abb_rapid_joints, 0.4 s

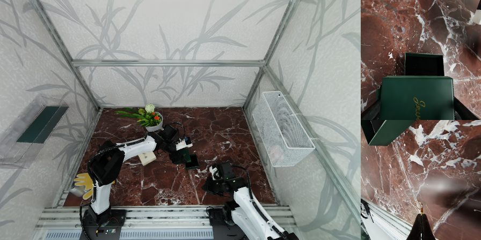R joints 14 44 18 -43 -29 32, 128 -190 41, 16 54 -83, -17 -81 -56, 2. L joints -42 117 83 -27 30 26, 298 -83 75, -3 -65 -76, -97 -17 19, 85. Camera -115 -59 905, 63 -1 -77, -1 -100 0
T_ROB_R: MoveAbsJ [13.8,44.3,17.7,-43.2,-28.8,31.6], vmax, fine, tool0;
T_ROB_R: g_MoveTo 2.0;
T_ROB_L: MoveAbsJ [-42.0,116.9,82.9,-27.1,29.6,26.1], vmax, fine, tool0;
T_ROB_L: g_MoveTo 84.9;

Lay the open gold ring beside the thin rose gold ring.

T_ROB_R: MoveAbsJ [13.8,45.4,13.6,-36.7,-29.7,30.7], vmax, fine, tool0;
T_ROB_R: g_MoveTo 0.0;
T_ROB_L: MoveAbsJ [-42.5,119.9,84.6,-24.7,30.5,25.1], vmax, fine, tool0;
T_ROB_L: g_MoveTo 82.0;
